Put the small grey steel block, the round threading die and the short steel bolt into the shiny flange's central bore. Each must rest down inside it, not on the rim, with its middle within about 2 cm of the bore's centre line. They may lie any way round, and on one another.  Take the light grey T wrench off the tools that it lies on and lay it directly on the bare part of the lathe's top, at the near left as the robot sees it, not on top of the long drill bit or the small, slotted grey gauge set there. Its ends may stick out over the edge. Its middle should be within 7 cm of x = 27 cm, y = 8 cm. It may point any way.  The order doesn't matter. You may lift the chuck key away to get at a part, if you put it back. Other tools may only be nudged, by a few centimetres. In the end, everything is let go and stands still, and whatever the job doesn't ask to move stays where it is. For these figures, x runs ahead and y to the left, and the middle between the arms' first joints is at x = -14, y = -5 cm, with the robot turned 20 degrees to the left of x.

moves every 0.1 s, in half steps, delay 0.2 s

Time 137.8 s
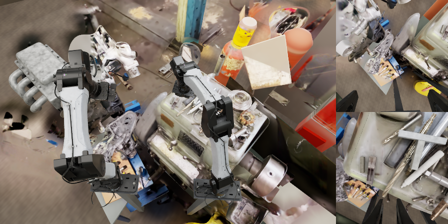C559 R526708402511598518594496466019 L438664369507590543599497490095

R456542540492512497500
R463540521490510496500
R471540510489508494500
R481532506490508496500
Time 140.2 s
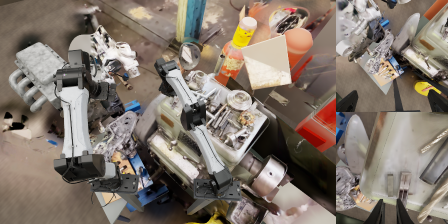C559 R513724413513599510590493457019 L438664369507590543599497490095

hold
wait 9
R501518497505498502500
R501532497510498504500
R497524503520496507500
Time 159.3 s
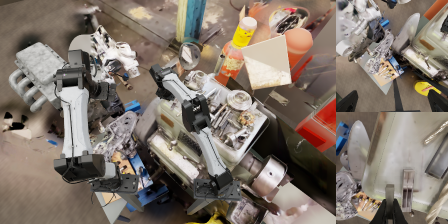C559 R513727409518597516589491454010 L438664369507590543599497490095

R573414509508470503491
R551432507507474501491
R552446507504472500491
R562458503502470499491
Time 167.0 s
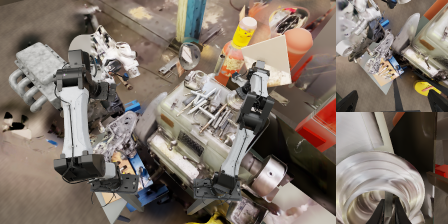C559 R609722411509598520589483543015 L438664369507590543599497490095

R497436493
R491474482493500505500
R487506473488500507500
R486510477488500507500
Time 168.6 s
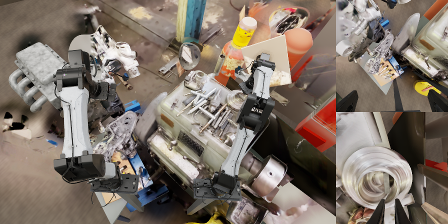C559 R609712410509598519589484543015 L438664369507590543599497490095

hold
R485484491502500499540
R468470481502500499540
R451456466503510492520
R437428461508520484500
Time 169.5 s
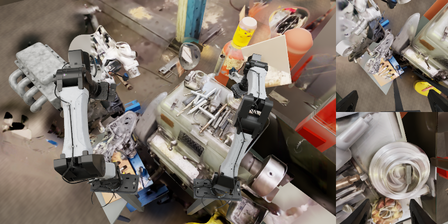C559 R596706403515597517592480534055 L438664369507590543599497490095

R463478468508536473500
R461480468513542469500
R471484466511536474500
R467484468514538471500
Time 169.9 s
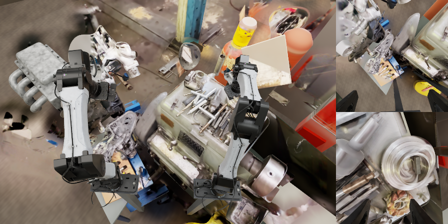C559 R589708398525596513594473522055 L438664369507590543599497490095

R467488466518542469500
R480488467515538472500
R469490465514538471500
R466490464515544468500
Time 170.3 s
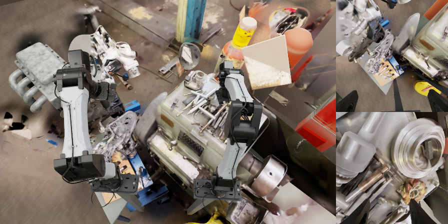C559 R579710392538592509592462507055 L438664369507590543599497490095

R478490462512538471500
R468494455512538471500
R468500448511542468500
R480498452508536471500
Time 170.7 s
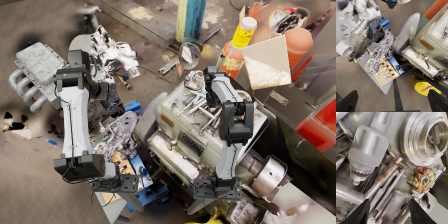C559 R572712389547588507588454493055 L438664369507590543599497490095

R471506449505538470500
R468518444502542467500
R480516450501536470500
R475514454502534469500
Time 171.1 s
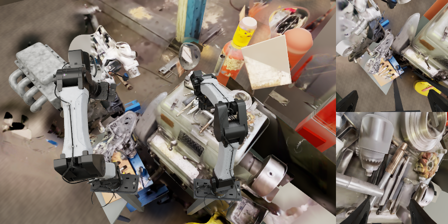C559 R564715382557582499579445474055 L438664369507590543599497490095

R481504460508534471500
R483504464507532469500
R490500471505522474500
R496498474504518477500
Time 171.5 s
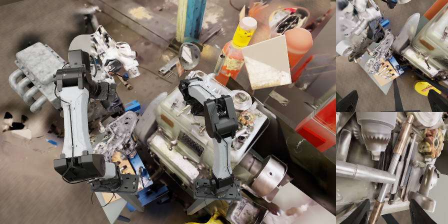C559 R558719378562578492571440463055 L438664369507590543599497490095

R502496478502514480500
R501498480501510480500
R501502480499506481500
R501500482497504482500
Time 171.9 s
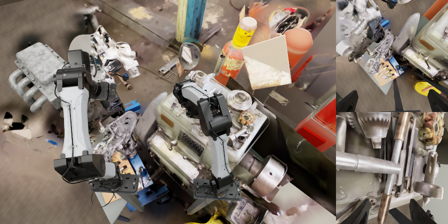C559 R556721375565575487563437455055 L438664369507590543599497490095

R502498484498504484500
R502498484498504484500
R502498484496502484500
R503496486497500486500
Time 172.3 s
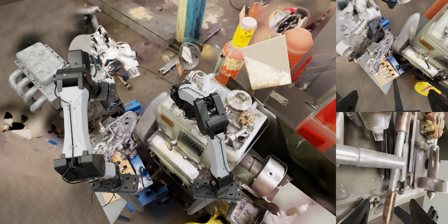C559 R554724374567573485559436452055 L438664369507590543599497490095

R505492487495500487500
R509488490495498489500
R511486489494498490500
R511488489494496490500
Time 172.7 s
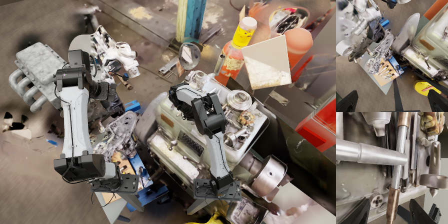C559 R553724374567572484558435450055 L438664369507590543599497490095

R511486489494496490500
R510488492494496490500
R508490494496496491500
R506494498498496494500
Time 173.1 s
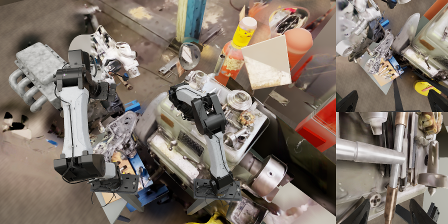C559 R554723372569570483556433452055 L438664369507590543599497490095

R504496500
hold
hold
hold
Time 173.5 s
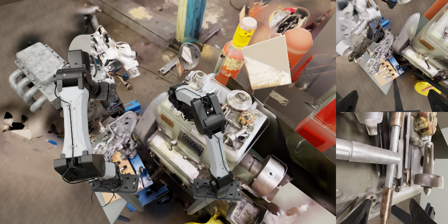C559 R554723372571569484555432453055 L438664369507590543599497490095

hold
R517510495493504488500
R533518491489506479500
R534520493489506479500
R533518495496506484500
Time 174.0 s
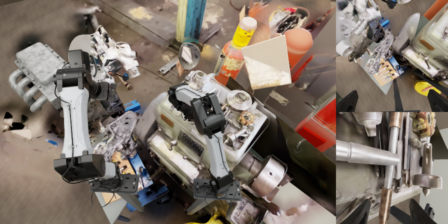C559 R556725371575564481551426456055 L438664369507590543599497490095

R532510498501506491500
R531510496501506493500
R528514495500504496500
R519514499
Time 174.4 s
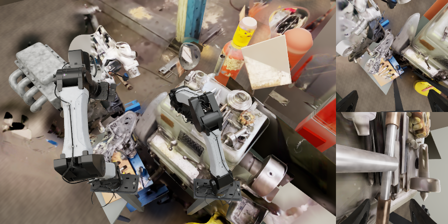C559 R560726371578559478547423457055 L438664369507590543599497490095

R511512495
R505510491
R503508492
R501506491505504502500
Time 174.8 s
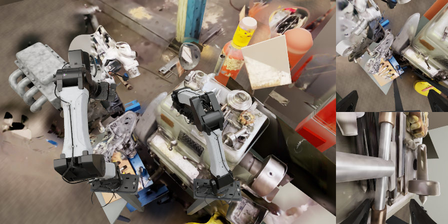C559 R562727369579557477545421458055 L438664369507590543599497490095

R500506489506504504500
R500504489508504503500
R496502495509506505500
R492502501511506506500
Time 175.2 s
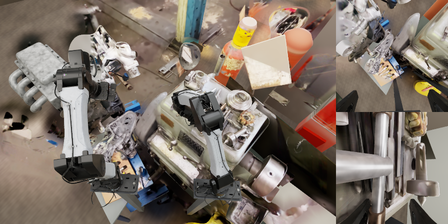C559 R564728367580555476544419460055 L438664369507590543599497490095

R492502506512506508500
R492502506512506508500
R492502506512506508500
R492502506512504508500
R493502503509504507500
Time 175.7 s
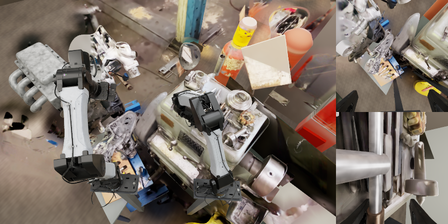C559 R564728367580556477544420458055 L438664369507590543599497490095

R496502500504502505500
hold
hold
hold
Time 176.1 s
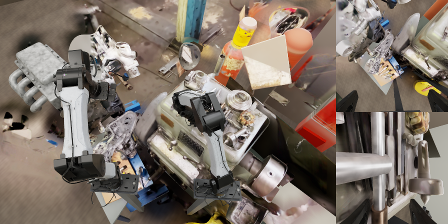C559 R563728367578559478545423455055 L438664369507590543599497490095

hold
R500498511
R500496522
R483482526
R467472524496496500500
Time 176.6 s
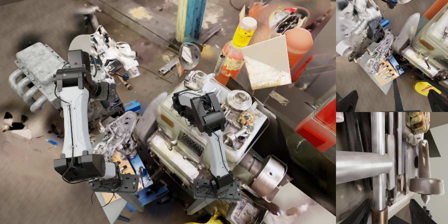C559 R562728368577560478546424454055 L438664369507590543599497490095

R471474508489482505500
R478482494487468510500
R492482486487458516500
R495472498495454524500
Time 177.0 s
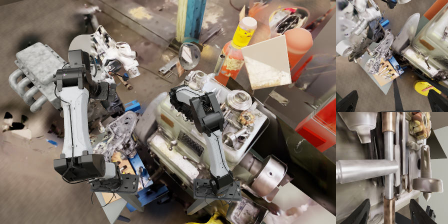C559 R557725370575564484553427458055 L438664369507590543599497490095

R495472509499450529500
R495480513499448529500
R499490509498448527500
R502494510498446527500
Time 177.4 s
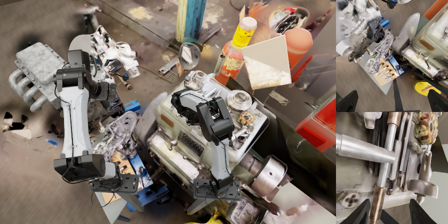C559 R557720368567574500571436471055 L438664369507590543599497490095

R503494512499446529500
R503494514501446530500
R502496514501446530500
R501498513502444527500
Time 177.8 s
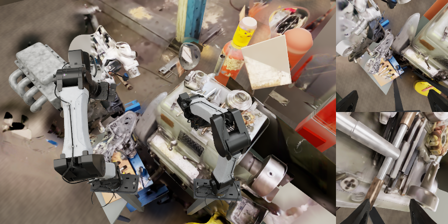C559 R558719365553584514585448489055 L438664369507590543599497490095

R498500512502444527500
R496502512503442529500
R495504513503442529500
R493506514506442530500
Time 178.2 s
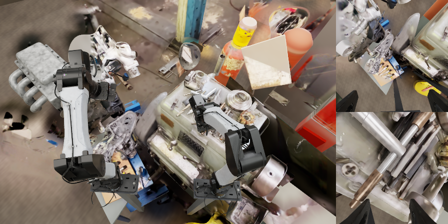C559 R560719362538590522592460506055 L438664369507590543599497490095

R491508515506440530500
R489510515506440530500
R489508515508440531500
R486508514508438531500
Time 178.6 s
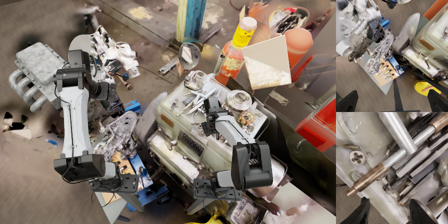C559 R561721360518595527593475527055 L438664369507590543599497490095

R485502515509452522500
R483500516511460517500
R486502512510466513500
R495504509510470513500
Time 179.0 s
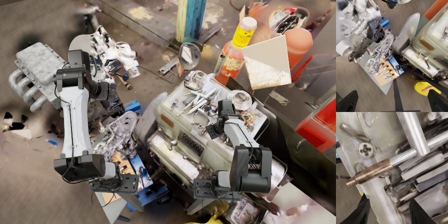C559 R561723359499596529589487544055 L438664369507590543599497490095

R501504508510474513500
R497504510509476511500
R494502511507480508500
R493500514509484505500
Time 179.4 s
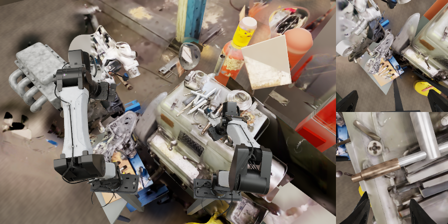C559 R562724358491595530585492552055 L438664369507590543599497490095

R495500513506488504500
R496500512505492502500
R496500512505494502500
R498500512505494502500
